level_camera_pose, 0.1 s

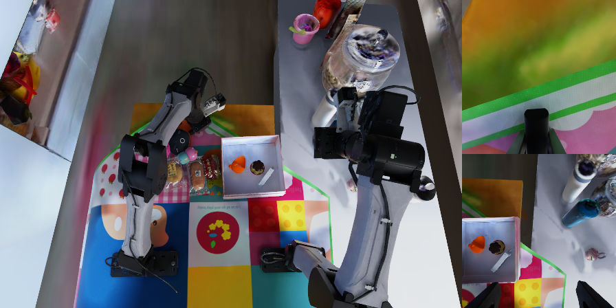R 245 586 244, -1 87 49, 100 0 3, 71. L -97 873 414, 13 99 9, 58 0 -81, 18. Camera 889, 1 94 33, 100 -1 0
R561646311499587549600500503071 L476718354513599509558500419018

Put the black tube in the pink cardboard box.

L476715353513599509558500419000
